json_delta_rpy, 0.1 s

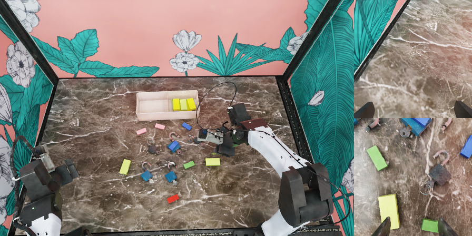R 335 -159 77, 12 45 -89, 98 -16 5, 54. L 247 411 138, 68 31 -67, 41 -91 0, 91. Camera -10 3 920, 49 -2 -87, -3 -100 0

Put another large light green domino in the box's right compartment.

{"right": {"position": {"x": -4.4, "y": -1.8, "z": -3.8}, "rotation": {"roll": -0.2, "pitch": 0.3, "yaw": 1.1}, "grip": 0.61}}
